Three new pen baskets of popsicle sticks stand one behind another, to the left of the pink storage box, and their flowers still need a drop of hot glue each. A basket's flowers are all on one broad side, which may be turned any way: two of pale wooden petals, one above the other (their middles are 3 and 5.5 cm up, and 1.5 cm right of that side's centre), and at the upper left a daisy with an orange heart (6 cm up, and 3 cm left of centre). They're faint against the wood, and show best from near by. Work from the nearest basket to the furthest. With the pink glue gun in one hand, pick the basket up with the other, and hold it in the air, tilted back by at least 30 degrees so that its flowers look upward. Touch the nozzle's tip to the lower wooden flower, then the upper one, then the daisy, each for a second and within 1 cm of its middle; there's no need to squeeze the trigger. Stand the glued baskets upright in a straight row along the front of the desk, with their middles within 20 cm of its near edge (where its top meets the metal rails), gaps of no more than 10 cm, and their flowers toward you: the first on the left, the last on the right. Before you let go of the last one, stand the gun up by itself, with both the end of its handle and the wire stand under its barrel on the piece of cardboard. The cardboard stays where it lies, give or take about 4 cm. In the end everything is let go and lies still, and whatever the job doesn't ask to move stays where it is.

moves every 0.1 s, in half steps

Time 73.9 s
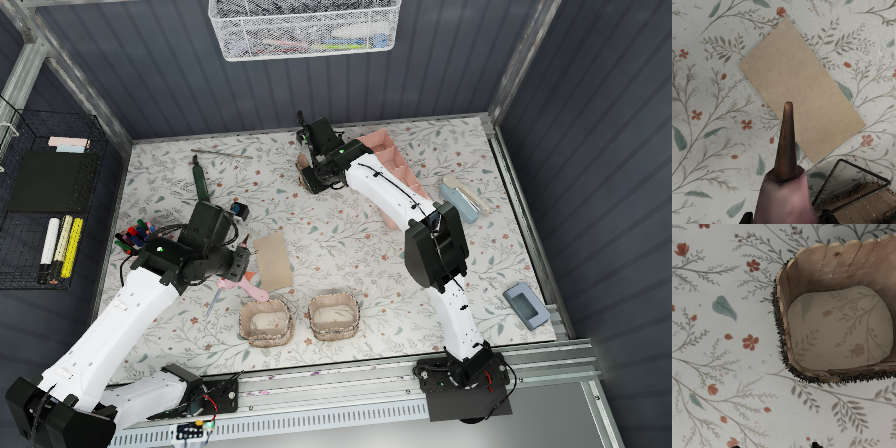C563 R481706389466585541582505557032 L442694330512590541593504463031

R470470569529470507500
R473470545521478509500
R475472525514484508500
R478474519512490509500
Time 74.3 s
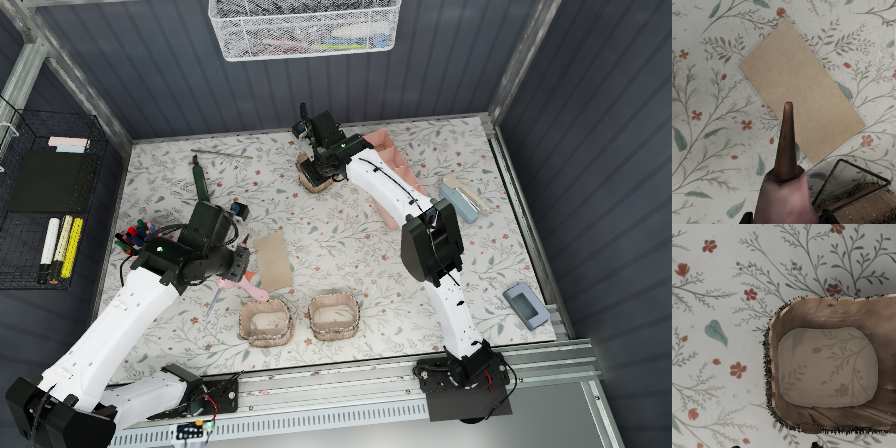C563 R480706395463583543577501564032 L442694330513590541593504463031

R481476515509494509500
R483480514508496510500
R483480514508496510500
R484480513508496510500
